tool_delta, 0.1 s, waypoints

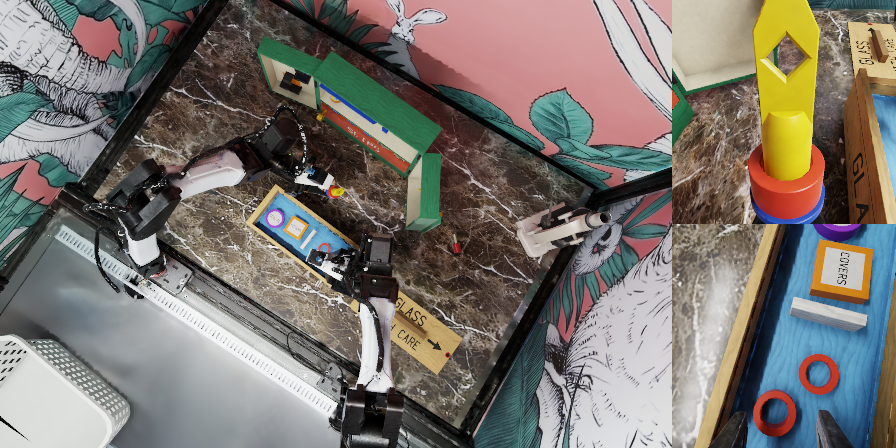R -13 1140 43, -55 80 25, 38 -3 93, 38. L -20 1129 217, 81 43 -41, -45 0 -89, 15. Camera 1229, 0 99 12, 100 0 0

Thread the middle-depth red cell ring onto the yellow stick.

R491495510502499502499 L501501500500500500485
